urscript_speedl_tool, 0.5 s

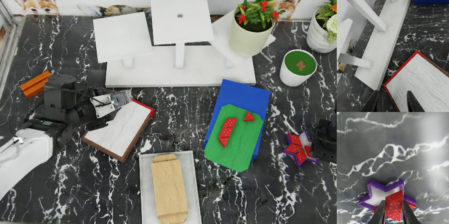R 388 796 274, 2 100 2, -34 3 -94, 25. L -150 728 392, 54 59 60, 33 51 -80, 39. Camera 836, -1 90 44, 100 1 0

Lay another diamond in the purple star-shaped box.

speedl(in_tool([0.006, 0.004, 0.023, -0.07, 0.01, 0.00]), a=5) # right
rq_move(206) # right
speedl(in_tool([0.000, 0.000, 0.000, 0.00, 0.00, 0.00]), a=5) # left
rq_move(144) # left
